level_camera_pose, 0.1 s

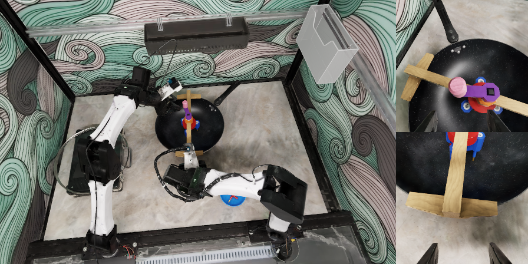R -40 855 370, -3 67 74, 99 -8 11, 50. L -111 770 601, 71 64 28, 36 1 -93, 49. Camera 968, -2 86 52, 100 3 0
R490714342497567574599492511050 L472693400571564528536501407049

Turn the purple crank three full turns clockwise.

R489706345495561579600499507050 L470685397573562528535502406049
